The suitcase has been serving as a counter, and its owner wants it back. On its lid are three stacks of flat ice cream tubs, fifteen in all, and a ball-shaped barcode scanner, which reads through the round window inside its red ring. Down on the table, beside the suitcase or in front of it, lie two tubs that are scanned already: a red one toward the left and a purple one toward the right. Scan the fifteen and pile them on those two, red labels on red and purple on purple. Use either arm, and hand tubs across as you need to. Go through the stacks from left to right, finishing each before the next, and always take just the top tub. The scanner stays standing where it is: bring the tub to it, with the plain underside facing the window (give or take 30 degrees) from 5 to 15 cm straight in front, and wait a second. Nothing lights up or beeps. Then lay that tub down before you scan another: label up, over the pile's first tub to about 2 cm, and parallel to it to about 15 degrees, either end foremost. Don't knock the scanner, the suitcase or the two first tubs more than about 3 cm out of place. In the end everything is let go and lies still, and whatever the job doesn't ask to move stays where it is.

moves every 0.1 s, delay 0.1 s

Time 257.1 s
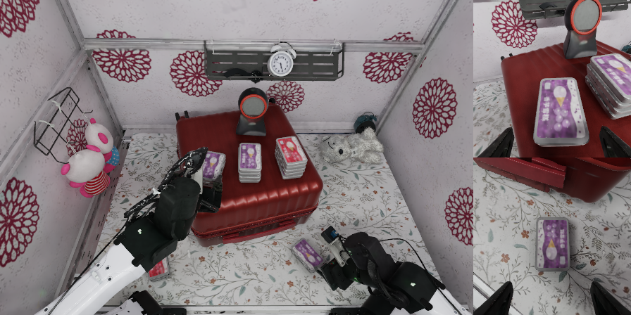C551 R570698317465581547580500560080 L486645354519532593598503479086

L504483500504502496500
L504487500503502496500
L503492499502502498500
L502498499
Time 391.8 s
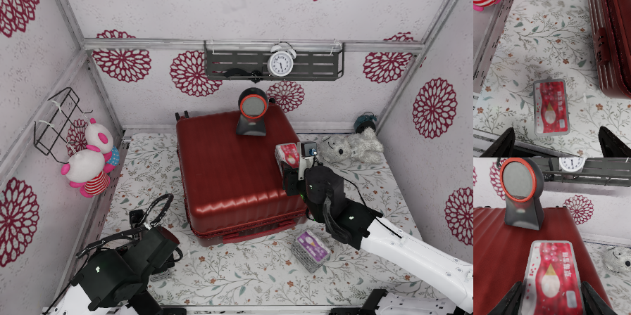C551 R545648368480526594598499521059 L451676317484579560598504520084

R500499500500500500492 L530451535509544520500
R501496499499500499490 L533449536511546521500
R501494498497501497490 L534449536511546521500
R494476500503494493490 L537451536513546521500
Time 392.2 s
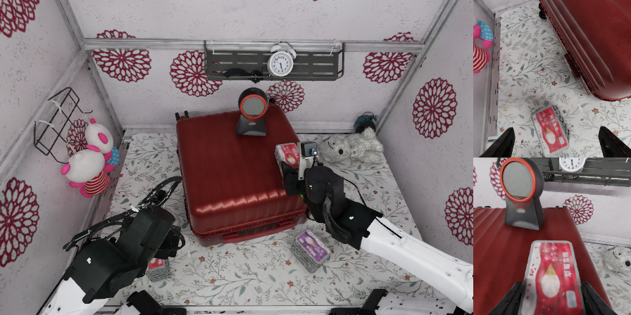C551 R545648368480527594598499521059 L458661327496571570596521484084

R487459502509488490490 L539452537514546520500
R476443505521479486490 L542454538515545520500
R469434507531473484490 L543455540516545519500
R465440506537469482490 L544457540517545519500
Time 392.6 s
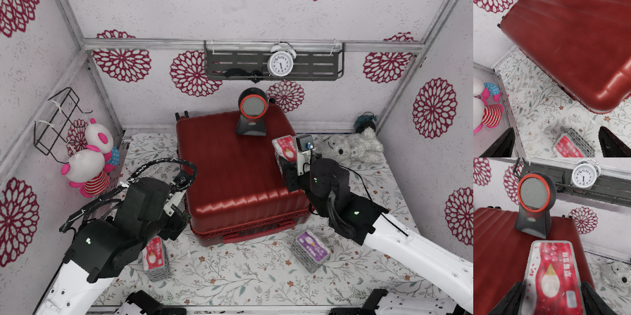C551 R541640369471522593594486532059 L468648338512565575576543451084

R463445504540468481490 L543459540518544519500
R464456501540468481490 L544461539518545518500
R465467498539468480490 L543462538519545518500
R467478497538469480490 L542465537519545517500
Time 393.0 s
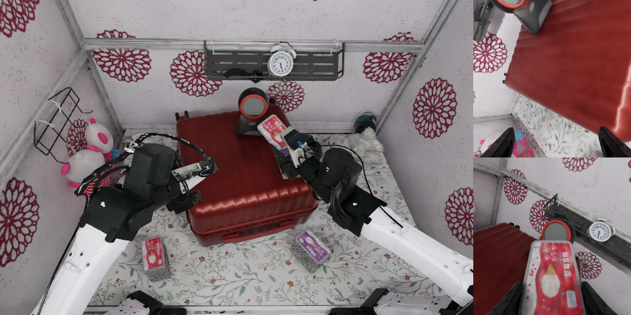C551 R533629372447502585576457548059 L479639351530561573541561432084

R468484495537470480490 L541467534519545517500
R471488495536471481490 L541467533520545515500
R473490494535472483490 L540471532520544515500
R479488497530477487490 L537477529519542514500
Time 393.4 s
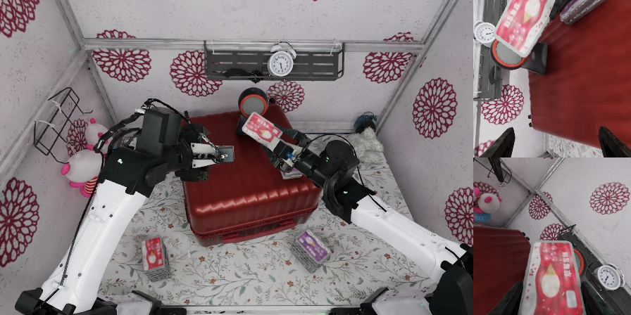C551 R525630375425494566550429550059 L491630364548557566501575434084

R483484499525481491490 L534482527518541513500
R491481501517489496490 L527486523515533510500
R497482505511495499490 L521489519512527507500
R500484504507498501490 L514493514507516504500
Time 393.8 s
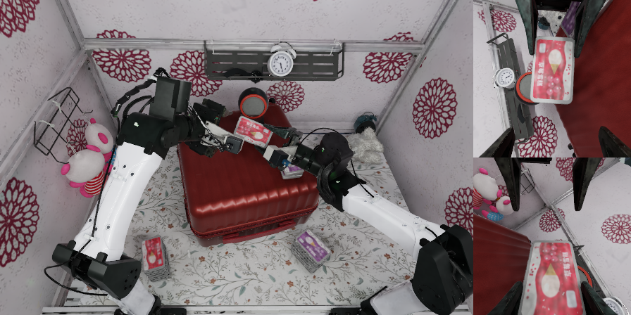C551 R521632377415493552533416544059 L501623376562554557471583453084

R500485503505499502490 L508493512504509500500
R500486502504500502490 L503497507501504499500
R500485501504500502490 L501499503500503498500
R500485501504500503490 L500501501499503498500
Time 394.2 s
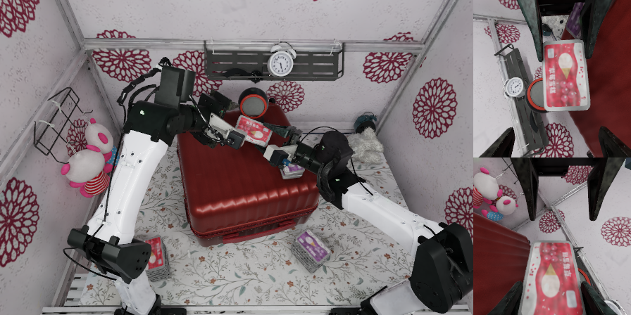C551 R521632377414493551532416543059 L504621380565553555465585460084

R500485501504500503490 L500501501499502498500
R500487501503500502490
R500492501
R500497501
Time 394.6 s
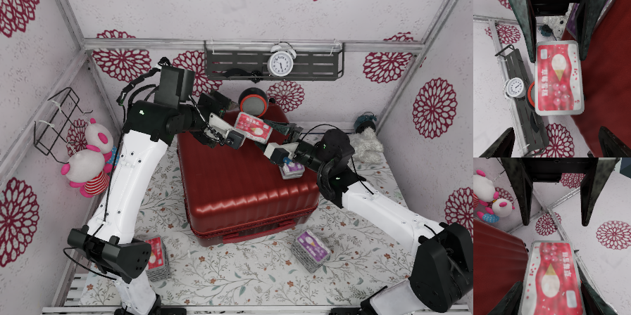C551 R521628377414490550533415540059 L503621380566552554465585461084

L501502501
R500503501 L501502501
R501502500 L501502501
L501502502
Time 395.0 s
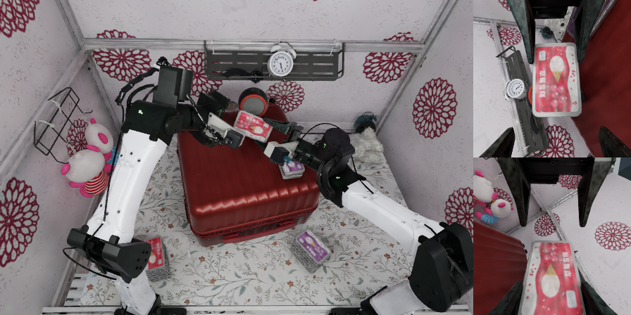C551 R521628378414489550534415540059 L504621379567552553466585460084

L500502502
hold
hold
hold
